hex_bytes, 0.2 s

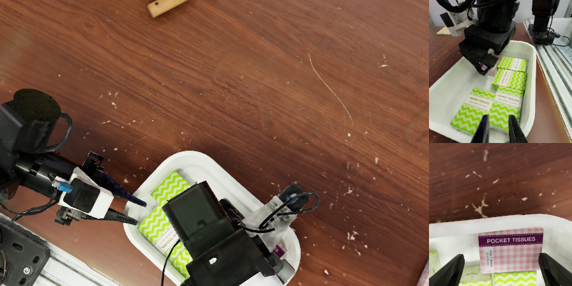R 50 731 4, 22 97 14, 69 -5 -72, 82. L -116 695 48, 87 31 -39, -43 6 -90, 20. Camera 774, 0 98 21, 100 0 0

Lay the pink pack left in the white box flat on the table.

7ED7FB8318008008002888127FD7F9807802815CA9
